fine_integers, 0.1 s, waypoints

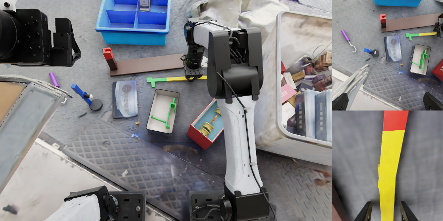R 485 -103 15, 0 0 -100, -100 -7 0, 37. L 269 207 415, 47 1 -88, 0 -100 -1, 95. Camera 56 4 659, 39 0 -92, -1 -100 0
48548,-10257,1502,-22935,21412,36,3746,26852,20675,41509,-30381,71,-7578,9460

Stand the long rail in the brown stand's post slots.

48357,-10451,1275,-22997,21472,91,3270,26853,20675,41511,-30381,70,-7579,9460
